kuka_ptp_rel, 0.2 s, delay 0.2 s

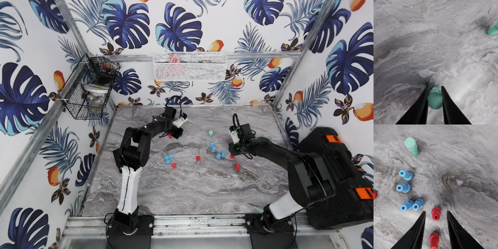R joints 16 90 51 -22 0 0, 352 -204 71, 46 13 -88, 27 -96 0, 40. L joints -19 129 95 -29 14 20, 490 95 37, 34 -36 -87, -67 -74 4, 25. Camera -130 45 881, 63 0 -77, -1 -100 -2

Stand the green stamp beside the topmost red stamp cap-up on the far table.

R: PTP_REL {A1 0.03, A2 0.21, A3 0.11, A4 0.05, A5 0.01, A6 0.03}
R: GRIP(39.8)
L: PTP_REL {A1 -0.01, A2 -0.09, A3 -0.01, A4 -0.10, A5 0.06, A6 0.01}
L: GRIP(19.3)
